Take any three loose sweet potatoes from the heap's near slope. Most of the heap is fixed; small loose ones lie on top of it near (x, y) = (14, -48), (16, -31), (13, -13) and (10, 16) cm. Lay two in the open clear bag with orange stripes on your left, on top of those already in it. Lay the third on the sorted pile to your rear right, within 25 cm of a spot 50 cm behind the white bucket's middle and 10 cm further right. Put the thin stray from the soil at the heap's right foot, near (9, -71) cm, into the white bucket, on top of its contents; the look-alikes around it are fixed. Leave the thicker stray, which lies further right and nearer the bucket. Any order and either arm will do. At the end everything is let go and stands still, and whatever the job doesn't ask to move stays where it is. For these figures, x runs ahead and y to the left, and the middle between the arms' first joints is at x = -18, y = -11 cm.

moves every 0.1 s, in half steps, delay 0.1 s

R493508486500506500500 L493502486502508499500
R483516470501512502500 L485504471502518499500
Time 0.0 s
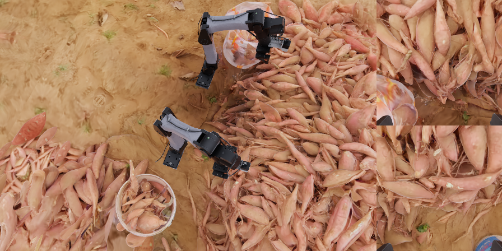C573 R544822298545588485466501406092 L596824437543589483468498405092

R467532444503522503500 L470508447505534496500
R459538423503530501500 L459506428506548494500
R449548401502536499500 L443502408507562489500
R445550388500540500500 L438498399508570487500
R443556378499542498500 L435500392507576485500
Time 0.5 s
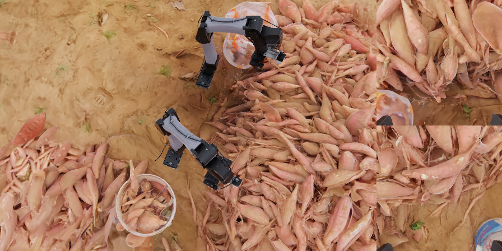C573 R532832282535591479443503418092 L588827422536589474440501420092

R447562372500542500500 L436504389507578485500
R449576372501542502500 L440510381509578484500
R450582369501542502500 L444510376509578484500
R452592373499540503494 L451516365509578484495
R452598375499542503494 L460524355509576484495
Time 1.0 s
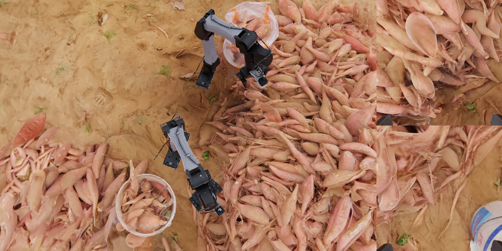C573 R519848259525594475421504438090 L574830396524589462408509463090

R458612385499538503489 L467522346508574482492
R462620390499536504492 L474510339503570480494
R471632404499530504487 L482504334498566477490
R479638412497526503490 L486506333496564478493
R487646428497520503484 L489514334498562477490
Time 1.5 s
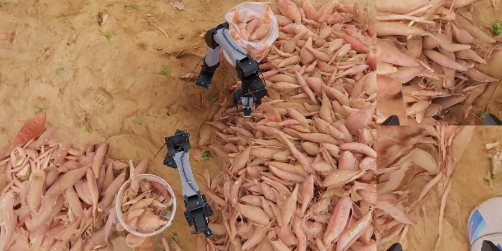C573 R512878242515596477410504456067 L566839361511591460403518514075

R494650436497516503489 L489520334499562479493
R498652441496514501485 L491538346499560479492
R501654444496512501490 L490554357501558480495
R503652450496512501490 L492570384502550482500
R504650454494510502494 L496576401500544483500
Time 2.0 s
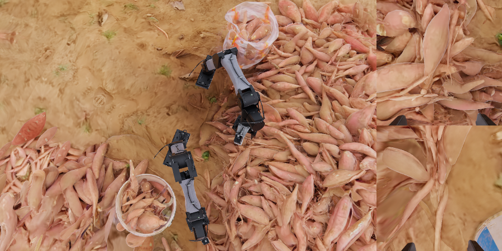C573 R512910235511598481408503461046 L565852333506591460415526546065

R507636461494510500495 L497572429499536485500
R510622464492508501500 L503560439495530487500
R514598467491506499500 L503542450494522489500
R515580465489506500500 L500538460497518491500
R519556465489504498500 L495530474498512494500
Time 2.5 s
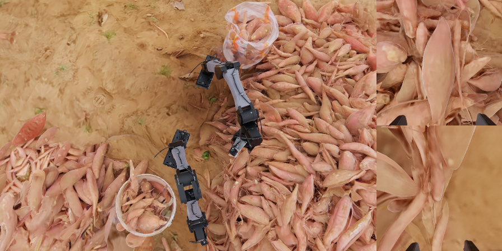C573 R512934233510598482407503465043 L566862324506591458424532557065

R519542470489502500500 L494522483501510497500
R517524477491502499500 L492514490502506499500
R513514483494502500500 L494514494
R510508488 L494512494
R507508491 L494512494
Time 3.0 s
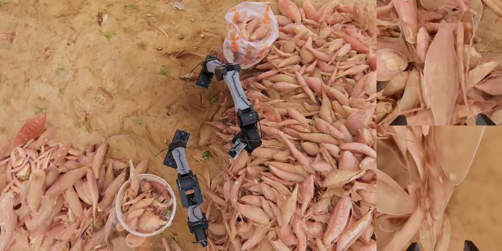C573 R514937230511597479406503465043 L566864324506591458426532559065

R506508494 L494508494
R507510495 L494502496
R505508496 L497494497
R504506499 L499492498
L500492500
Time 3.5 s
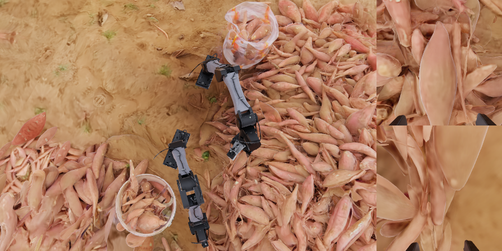C573 R514938230510597478406502465043 L565865323506591459427532560065

L500496500
hold
hold
L499502504
L499502504
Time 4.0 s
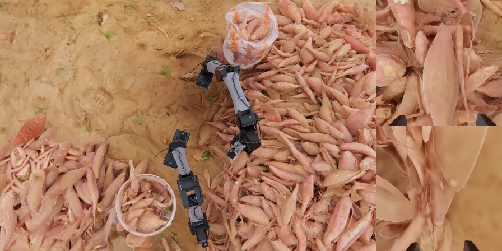C573 R514938229510597478406502466043 L565865322506591458427532560065

L499502504
L499502504
L499502503
L499502504
L499502504
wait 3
R503516497 L500518494500502500500
R505534492 L502532487
R510552488500504500500 L502554476499504498500
R512562487 L502574465499506498500
R512556485 L503580461499506498500
R508548482 L501574461499506498500
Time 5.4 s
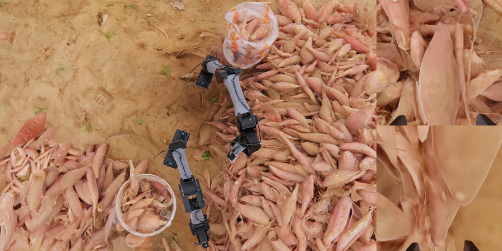C573 R516948228509597479406502466043 L566872320505591460428531562065

R505536483 L500556464497504497500
R505530483 L498542467495502498500
R502524489 L499532468494502496500
R503522490 L501534474
R500518500 L499532481
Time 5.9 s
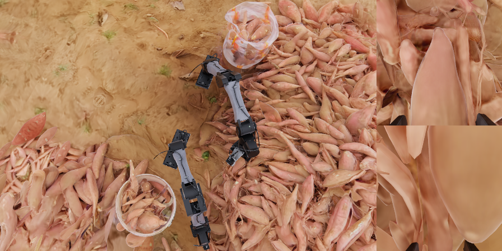C573 R517954224510597477406502467043 L566878316505591458429533562065

R498512507 L500528487
R496508512 L499526492
R498508511 L498524494
R496508512 L498524494
R498508511504502501470 L498524494502500499474
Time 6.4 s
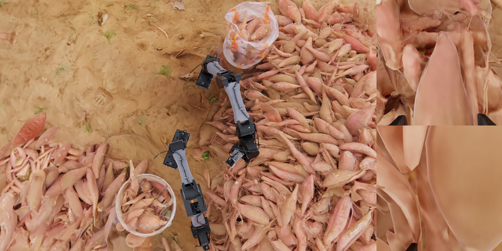C573 R517955224510597476406502467035 L566880315506590458429533562059

R498508511504502501470 L499522496502500499474
R497504510503502501486 L499512498502500499487
R496504508503500501490 L499510498502500499489
R496504508503500501490 L501510497500500500489
R496504508503500501490 L501510497500500500489
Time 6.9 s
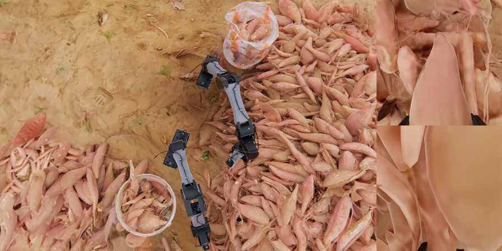C573 R517955224510597476405502468024 L566880315505591458429533562051

R497504510 L501510497
R496504508 L501510497
R496504508 L501510497
R496504508 L501508497
R496504508 L501508497
R496504508 L499510498
R496504508 L501510497
R496502508 L501510497
R493490522510500503490 L491492499
R488480536517500506490 L482476502
R481460554524500508490 L466446512
R475442573534500511490 L451416522500496500490
R477410572536500510490 L444388552499488503490
R485384552529500509490 L440360581496484508490
R496340518512500504490 L447342624492474513490
R504304488 L467332648486464514490
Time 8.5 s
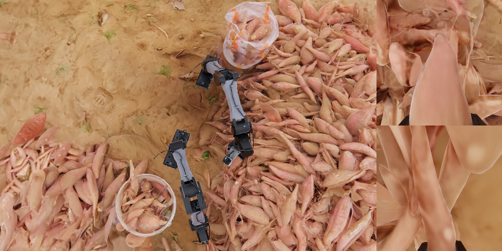C573 R513947238503600496405501468024 L559874324508593464425530560051

R505282479492504496490 L495334655481452511490
R502280482490506497490 L509340654476446509490
R494286502491512499490 L521358656477438508490
R486294516491518499490 L523376664479434508490
R482294521491522499490 L528390671481426507490
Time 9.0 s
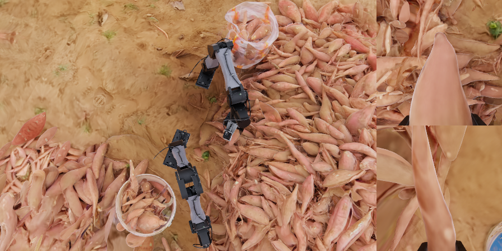C573 R513912235503599490404501472024 L557853353514592462410527534051

R479292525489524500490 L527402675481422505490
R475292524487526498490 L530414676481416505490
R471286519485528499490 L532424676480410503490
R451288524480536499490 L532436669480408503490
R431294533480544499490 L532448663482408502490
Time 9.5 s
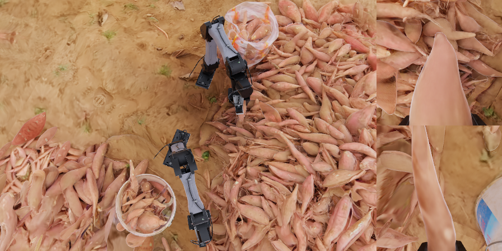C573 R509876239501599483401499489024 L564841386530590468405525480051

R399318550481558501490 L530456659484408502490
R369338554480570503490 L529460656484406502490
R345376560481578505490 L525462657483408500490
R336402564479580506490 L523464658484408497490
R331432568479582506490 L517464658484410497490
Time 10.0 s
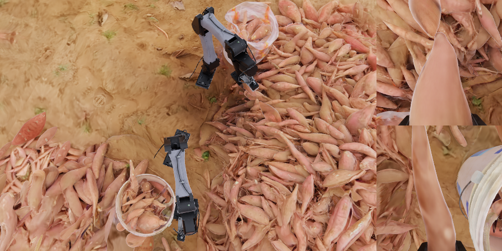C573 R484856248489597477405497533024 L572838413542589484431520431051

R330454570481582505490 L512466657485410495490
R337466566481578507490 L508468657485412495490
R343470559479572508490 L503466654487414492490
R362482548477556508490 L498466652486416490490
R378492538476540509490 L494462643485420488490
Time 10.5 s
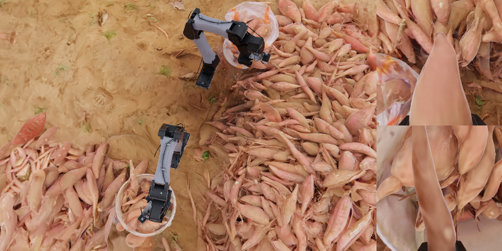C573 R453859263478597487432495573024 L578836444543590508483517403051

R402498518474522510490 L490458631486424486490
R418498504474510511490 L491454622487426481490
R439490490474500511490 L492452613489428481490
R451482484474494511490 L495454610489428481490
R468470477474492510490 L497454608490426478490
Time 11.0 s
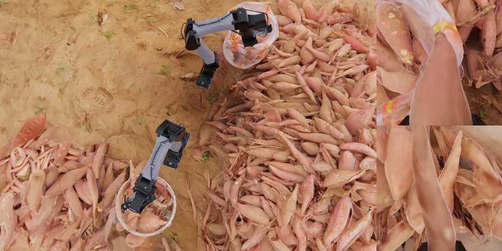C573 R441867269476596489440494580024 L577834472533591525536513408051

R478462476476492509490 L497452608494424477490
R485458476476494509490 L499450609495422474490
R487456477477494508490 L502446612499420473490
R487458481479496508490 L505456613501424474490
R489458481479496508490 L504464611506426475490
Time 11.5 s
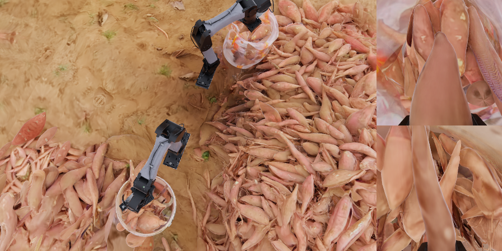C573 R440867268475596486439496579024 L578834492521592532573507432051

R490460484481498507490 L506492604509438478490
R491468486485498505490 L510514597511448479490
R495482491492498503490 L510524575513464478490
R495492493 L510536556513476483490
R498494494 L509524542514484484490
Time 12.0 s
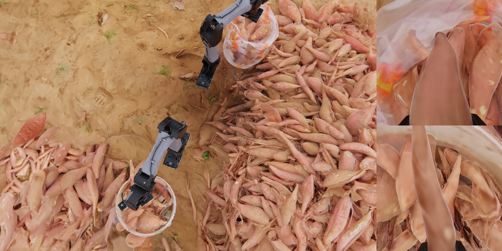C573 R439863266473594479438500578024 L579844507513593535589504455051

R498494494 L509508537515488484490
R498496494 L507486531517490483490
R499498496 L501474525515492484490
L497466520514492486490
L494466517512492487490
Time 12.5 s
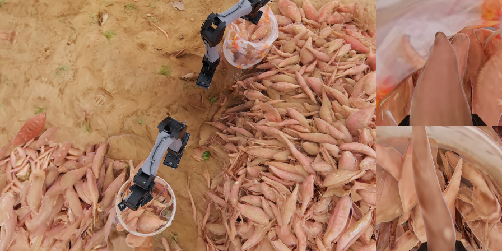C573 R438862266473594477437501578024 L581849510515592536590503456051

L492468513511492490490
R500504500 L492468513511492490490
R501504502 L491470510511494490490
L494472506509496490490
R500504500 L494476502508496493490
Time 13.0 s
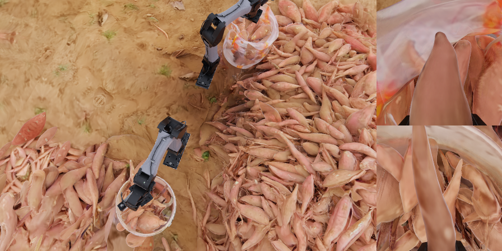C573 R438862265473594477437501578024 L581847512516590540591502459051

L498486501
hold
hold
hold
hold
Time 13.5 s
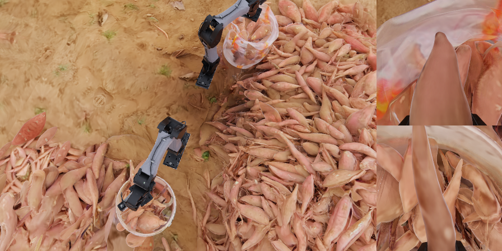C573 R438862265473594478437501578024 L580845512517589542592501460051

hold
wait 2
R498520501 L501520502
R497540499 L501540504
R495560498 L502558506
R496576499 L502562506
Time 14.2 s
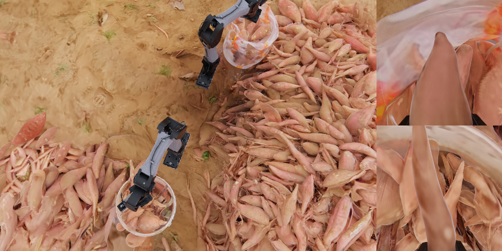C573 R438865265473593477437501578024 L580851512516590541592502460051

R496572499 L507550508
R493560498 L508542510
R493546498 L507532508502502495490
R493538498 L507526508
R496530501 L504516505
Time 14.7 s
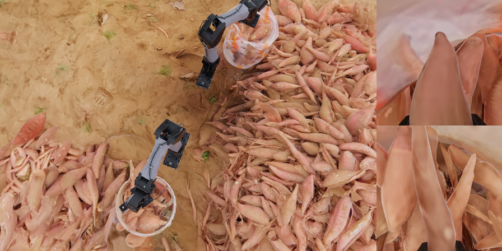C573 R437875264473594478438501578024 L580859512516590541592501460051

R499524504 L503508503
R501518508500500500514 L503508503501502497514
R502518510502500499514 L503508503501502497513
R502518512502500499510 L503508503499502498510
R502514512 L497510497
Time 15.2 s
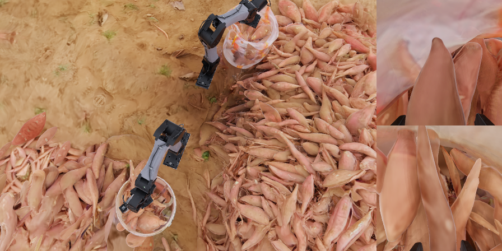C573 R437877264472593477438501578037 L581859514518589543592500461063

R502506506 L498510494
R502506506 L497508492
R503506508 L499508492
R502504506 L499506492
R502506506 L499504492
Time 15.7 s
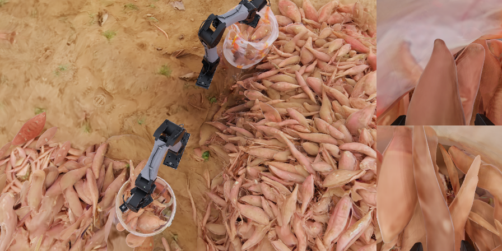C573 R437877264472593477438501578037 L581860514518589543592501461063

R503506508 L500504494
R503504508 L500504494
R503506508 L500504494
R503506508 L500502494
R502506506 L499502496
R502504506 L499502496
R503506508 L499502496
R503506508 L500502494
R503504508 L501502496
R502504506 L499502496
R502504506
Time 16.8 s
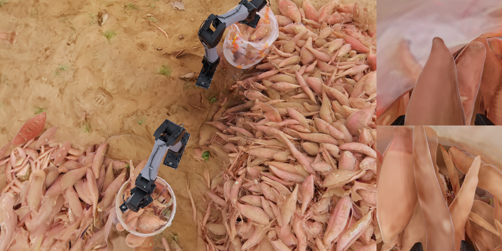C573 R437877264472593476438501578037 L581860514517589542592501460063

R503504508
R503506508
R503506508
R505486507 L500480500
R505466509 L499460498
R509430512 L498422494
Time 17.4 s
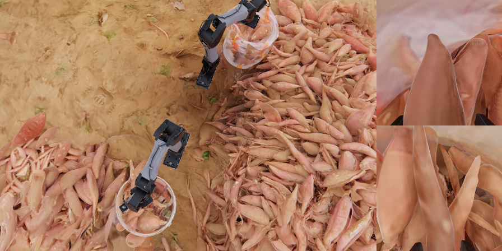C573 R437877264472593476438501578037 L580860512516590540592501460063

R513394512 L500386494
R521374518 L491366482506498500500
R537376531 L479362465
R571404549503492497500 L470390434502506506500
R603426556502484495500 L462416414502514506500
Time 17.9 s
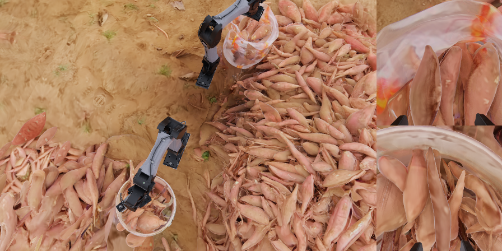C573 R441857265472592473435503576037 L581835506523589540589497455063

R640448558497470492500 L460456378505530507500
R659462557491464493500 L463478358508542504500
R673484561490458489500 L468500348509552501500
R674492558491456486500 L469522350510554503500
R669496560491456486500 L474530358511554502500
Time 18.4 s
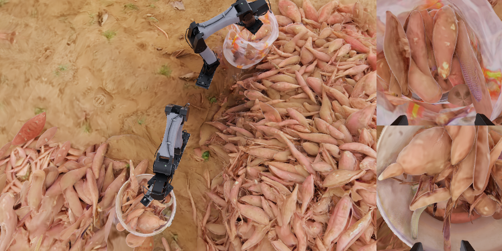C573 R473851272485589457414510550037 L577832472538588528564496423063

R663498562490456484500 L478532363513550500500
R654502572490458484500 L476530370514546497500
R642502576490460484500 L478530376512542493500
R634504581490458484507 L478532380511538490495
R627506581490458484507 L480532382510536486495
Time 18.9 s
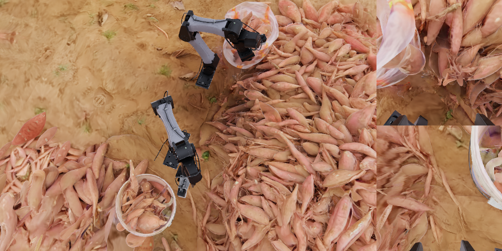C573 R505852284512586451403521513040 L572840440546589509523498403062

R624510572487462481508 L484532380508534482494
R626510561484464478500 L491532376505534479500
R616520532484478474500 L498532365501536478495
R609524507483490472500 L500536353498540477500
R590528478485506471500 L501536344496542476495
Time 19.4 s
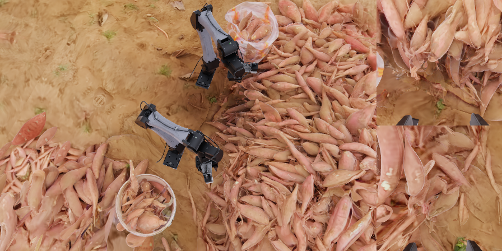C573 R528860298534582455406529481047 L563849413547588495485502401053

R578530463487512475500 L501540340491544476500
R560518459487516477500 L512548340489540474500
R548506461487516477500 L520560339489538476500
R532488471488514479500 L535574345489530476500
R522480477489510483500 L543582348487524477500
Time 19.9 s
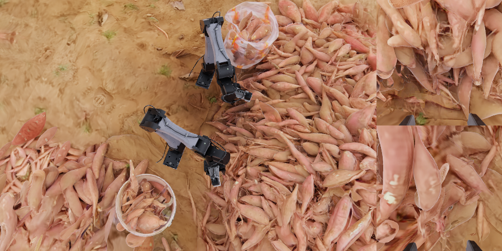C573 R538869294538579451408534484047 L561866383547586481457503410050

R514480484493508488500 L548584370485514478495
R509484488495508491500 L553578387484506480495
R505486492496508495500 L555564410484500480500
R504488492496508495500 L554554427485494482500
R504488492496506495500 L551540447488492483500
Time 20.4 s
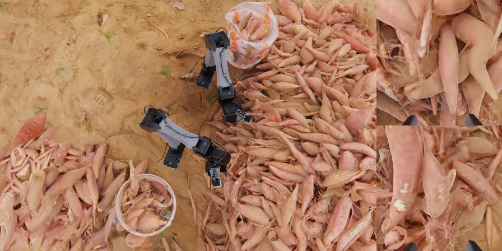C573 R539868293539577449408537486047 L566883366549584476452502412046

R504490492497504497500 L547530460490490484500
R503492497 L537512474492492484500
R504492499 L532500482495494485500
R504494499 L529492487495494485500
R504494501 L528494490497494486500
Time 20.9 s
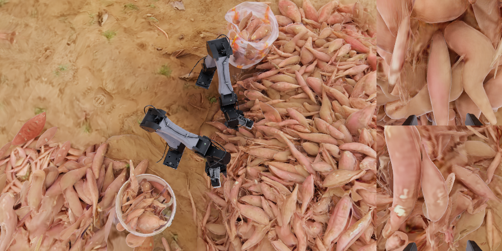C573 R539868292538576447408537487047 L568887363550583474453500412046

R504494501 L527494492497494486500
R504494501 L528496494499494485500
R503494501 L524496496500494487500
R503496501 L518496498500496489500
L512494498500498494500
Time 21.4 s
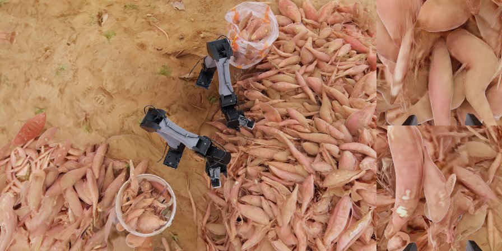C573 R539867292539575447408538487047 L570887362554580475455502411046

L505494496
L501496497
L499496496
L499498496
L499498496
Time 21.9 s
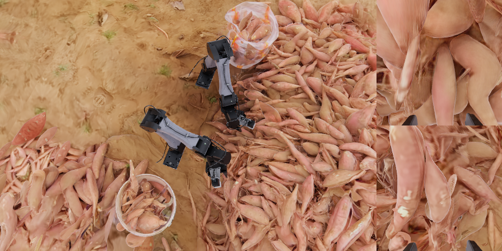C573 R539867292539575447408538487047 L571886362556579475456503410046

hold
hold
hold
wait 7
R506516494 L507516495
R515528484 L516532490
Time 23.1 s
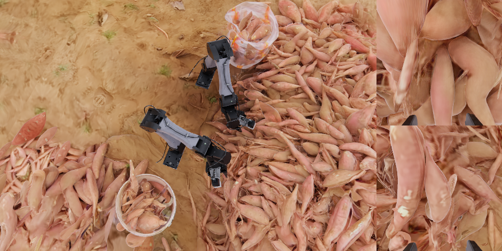C573 R539867292539576447408538487047 L572886362556579475455503411046

R526544473 L526548484
R534552464501500496500 L534554477
R531552463500500494500 L534546471493502498500
R526550467498498494500 L533538467491502499500
R524538472497496492500 L526524467489504498500
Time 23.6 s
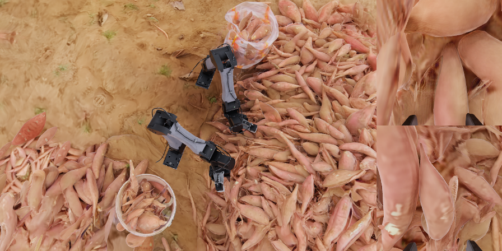C573 R544876287536577448407536489047 L577898360555580478456506410046

R521532475497496492500 L525524476491502499500
R516528479498498494500 L520518480493502498500
R511526483 L517516481494502500500
R505522490 L509516488
R497516492 L502516493
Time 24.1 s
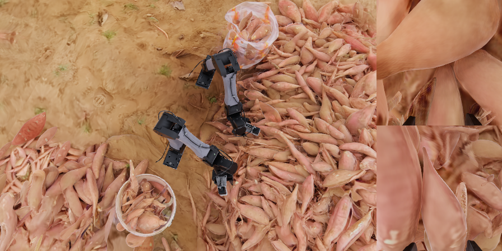C573 R548880284538576447408538489047 L581900357557579476456504410045

R494514496 L498516494
R494514496 L498516494
R495514498 L499516496
R495514498499496498476 L498516494497502503480
R496510499499496498476 L498516494497502503480
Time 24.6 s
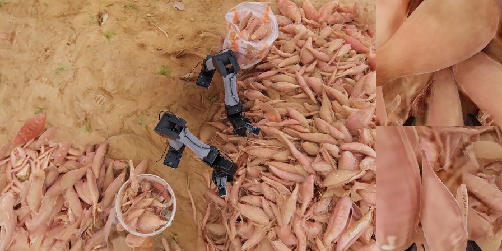C573 R547881283538576447408538488035 L581900357556579475455503411036

R502504499499496498487 L500512500499500503489
R504502501499496498490 L500512500499500503490
R504502501501496497490 L500512500499500503490
R504502501501496497490 L500512500
R504502501 L500512500
L500512500
L500512500
L500512500
L500512500
L500512500
L500512500
L500512500
R495488510 L488496507
R486472520 L476480511
R465446534500498500490 L456452525
R447424547499500503490 L440424539
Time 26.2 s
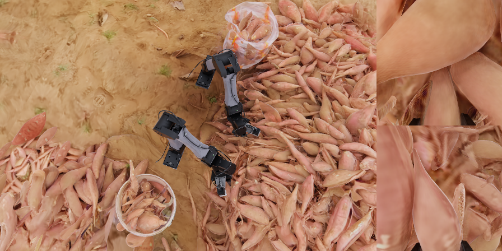C573 R545877285541574447409540487034 L579899358555580475455503411036

R418416543498504511490 L426396559
R396414531497508522490 L431378568498500501490
R365412502493516534490 L443370595
R341416483488520543490 L449374623505496502490
R317426471489522551490 L453378645510496503490
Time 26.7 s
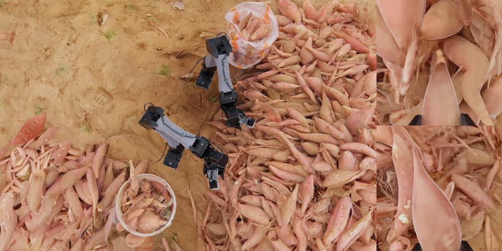C573 R531860287535574442407536489034 L568878366554579470452499412036

R311436473491518557490 L453382653512494504490
R311444477498516558490 L464396664513486506490
R315452484502512559490 L471406672515478507490
R319460489510508556490 L490410678513464508490
R330466494515504552490 L504406681509454507490
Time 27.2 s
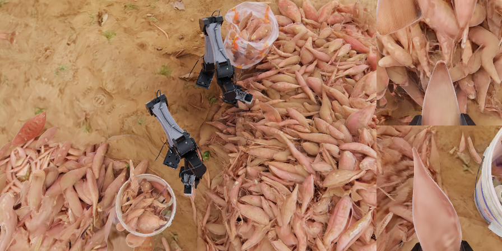C573 R494849276499577436401507509034 L563856391553581475458499409036

R339472495518502549490 L520416691506440506490
R350476491521498546490 L524426695508434505490
R355482487524496542490 L527438697509430507490
R353482481524496538490 L527442692507428508490
R350478480520492537490 L523448687505432507490
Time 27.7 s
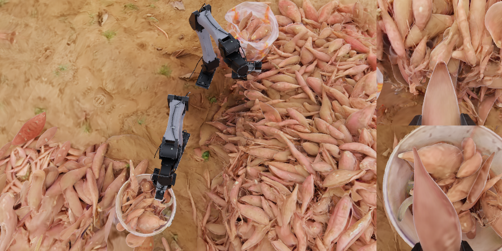C573 R455848275468583453405476522034 L574840429555584506511500401036

R346470475516490537490 L518452679503440508490
R343470478516486537490 L514458667500450506490
R339466480516484537490 L516460656498456507490
R335470485519482534490 L523468645498464507490
R335476490520480533490 L533474637498468505490
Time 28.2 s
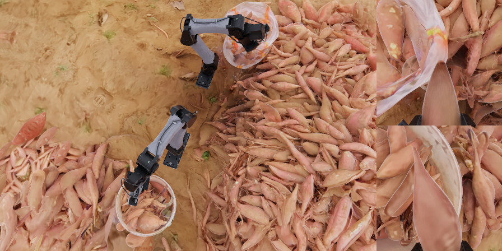C573 R421849275455584469411458516034 L580832467541586530557502418036

R335480498524476530490 L543480636496470501490
R335482503525474529490 L552476637496470495490
R334484505529474528490 L554478638498470490490
R333486508531474527490 L556488637500468489490
R333494508530474525490 L552520613500476489490
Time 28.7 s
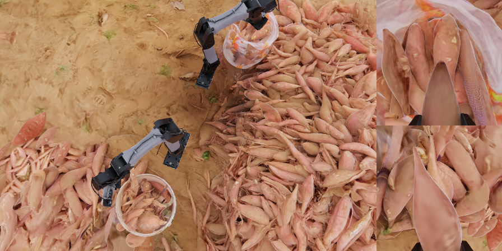C573 R391852278449583480415447498034 L588834496526590536577503436036

R332500512530476523490 L547542589502482489490
R337512508527480522490 L538552557504490488490
R340524505524484519490 L530560536505496490490
R359532498519486517490 L523554522503500490490
R373536497514490514490 L519540517505500490490
